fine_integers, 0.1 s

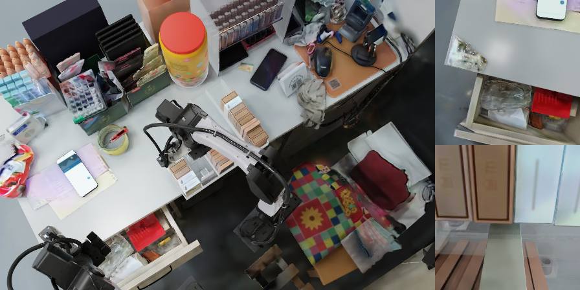R 298 -170 133, -2 0 -100, 98 -17 -2, 23. L 276 245 298, 47 -2 -88, -1 -100 1, 92. Camera 3 46 1442, 19 -20 -96, -72 -70 1
29778,-16973,13327,-23929,-20099,230,2261,27599,24542,29772,30334,-169,7548,9180

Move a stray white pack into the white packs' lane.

30387,-16006,13445,-24355,-19924,481,0,27609,24539,29795,30328,-171,7565,9180
